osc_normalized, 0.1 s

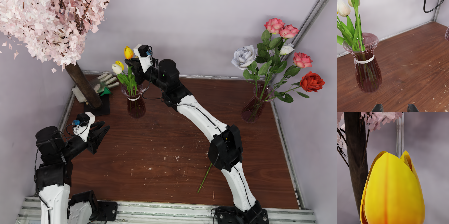R 490 173 383, 51 86 9, 86 -51 -3, 2. L 250 245 291, 78 -57 -26, -59 -81 0, 25. Camera -91 4 959, 53 1 -85, 4 -100 1

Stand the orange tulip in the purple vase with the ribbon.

[0.020, 0.021, -0.077, -0.036, 0.043, -0.044, 1.00, 0.000, 0.000, 0.000, 0.000, 0.000, 0.000, 0.45]
